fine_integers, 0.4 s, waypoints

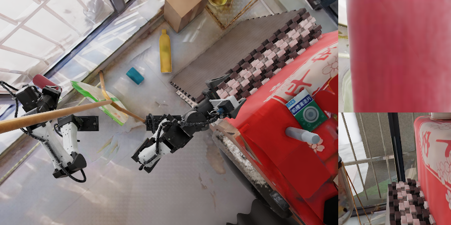R 171 -438 -11, 57 -82 -2, -81 -57 -14, 93. L 165 260 -374, 43 -9 -90, 80 -43 43, 46. Camera 158 -199 852, -7 -3 -100, 0 -100 3
17101,-43772,-1072,16344,-9978,17198,9346,16499,25999,-37351,23697,14652,4678,4576

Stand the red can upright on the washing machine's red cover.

22008,-37097,-8857,21424,-9754,19960,9400,22565,16130,-34419,23000,8945,3529,24
